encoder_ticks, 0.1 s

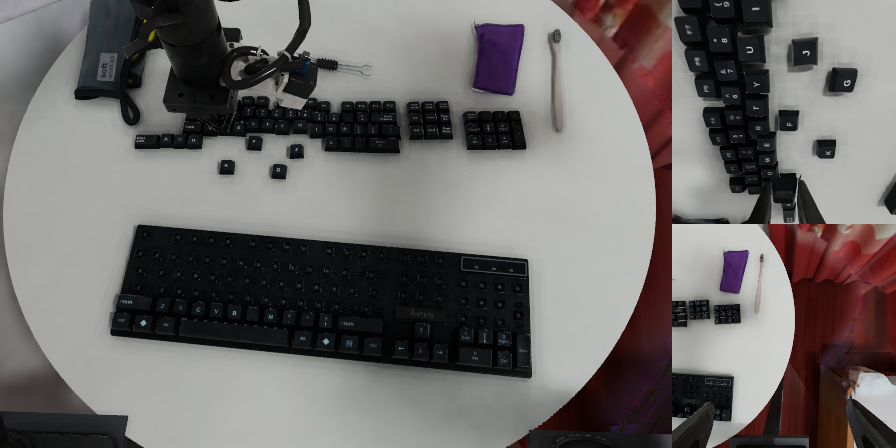R joints -13 79 98 -84 -7 -10, 280 -354 295, 45 2 -89, -1 -100 -3, 92. L joints -25 123 100 -67 0 67, 379 140 56, 2 0 -100, -100 2 -2, 16. Camera 26 -13 535, 42 3 -91, 3 -100 -2
1898,2941,3165,1093,1974,1929,92,1769,3445,3187,1285,2047,2809,16

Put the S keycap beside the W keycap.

1898,2941,3165,1093,1974,1929,92,1774,3454,3175,1291,2050,2808,13
